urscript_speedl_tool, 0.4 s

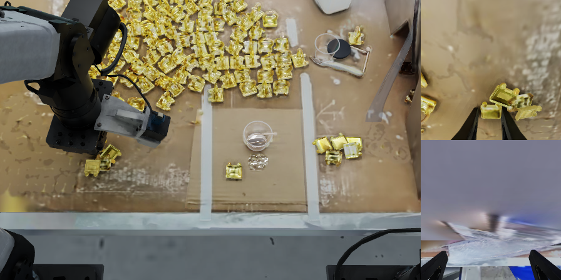R 530 480 216, 3 56 83, 100 -4 -1, 95. L -172 708 336, 0 100 1, -18 1 -98, 28. Camera 721, -1 90 43, 100 1 0

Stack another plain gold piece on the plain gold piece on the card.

speedl(in_tool([0.000, 0.000, 0.000, 0.00, 0.00, 0.00]), a=5) # right
rq_move(0) # right
speedl(in_tool([-0.002, 0.002, -0.005, -0.01, -0.01, 0.00]), a=5) # left
rq_move(230) # left
